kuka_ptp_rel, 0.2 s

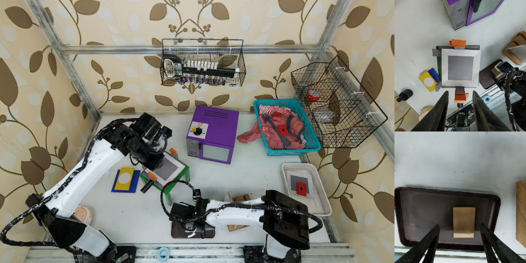R joints 73 96 55 -45 14 68, 120 -36 30, 25 3 -97, 9 -100 -1, 67. L joints -35 90 100 -84 1 2, 267 118 251, 23 -17 -96, -60 -80 0, 40. Camera -123 -40 907, 63 1 -78, 0 -100 -1

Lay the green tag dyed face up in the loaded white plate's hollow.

R: PTP_REL {A1 0.13, A2 0.00, A3 -1.08, A4 0.45, A5 0.17, A6 0.22}
R: GRIP(67.5)
L: GRIP(40.4)
